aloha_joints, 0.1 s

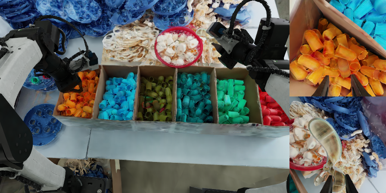R joints 2 98 67 -6 -27 -51, 475 -169 228, 70 48 -53, 71 -54 45, 21. L joints 9 104 81 -69 10 64, 325 284 150, -1 -18 -98, -81 -57 11, 35. Camera 60 1 777, 36 7 -93, 9 -99 -4
[0.164, 1.823, 1.417, -1.204, 0.174, 1.115, 0.38, 0.030, 1.716, 1.171, -0.097, -0.473, -0.896, 0.23]

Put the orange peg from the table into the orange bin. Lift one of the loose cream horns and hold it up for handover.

[0.164, 1.823, 1.417, -1.204, 0.174, 1.115, 0.39, 0.034, 1.625, 1.162, -0.035, -0.482, -0.907, 0.18]
